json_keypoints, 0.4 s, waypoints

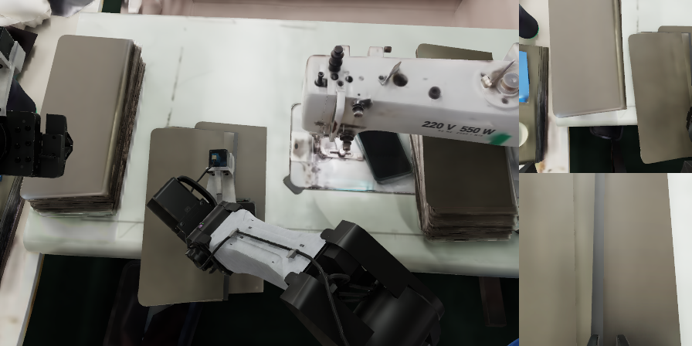R 315 48 19, 58 -9 -81, 3 -99 14, 13. L 274 274 311, 46 0 -89, -1 -100 -1, 91. Camera 15 -14 822, 42 2 -91, 6 -100 0
{"right": {"points": [245.4, 59.0, 116.1, 314.2, 64.2, 16.6, 315.3, 31.8, 21.1]}, "left": {"points": [219.5, 273.8, 417.6, 273.7, 218.9, 310.3, 274.8, 329.7, 311.3]}}

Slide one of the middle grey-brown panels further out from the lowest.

{"right": {"points": [242.3, 68.4, 110.3, 310.7, 65.1, 11.2, 311.2, 45.3, 14.3]}, "left": {"points": [219.7, 273.8, 417.6, 273.7, 218.3, 310.3, 274.8, 330.2, 311.3]}}
